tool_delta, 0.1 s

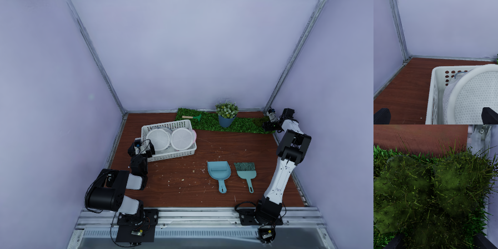R 566 854 698, -4 80 60, 99 -4 12, 70. L -286 740 491, -21 6 98, 98 5 21, 93. Camera 881, -2 76 65, 100 3 0

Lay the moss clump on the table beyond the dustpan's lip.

R502498503500500500490 L500500500
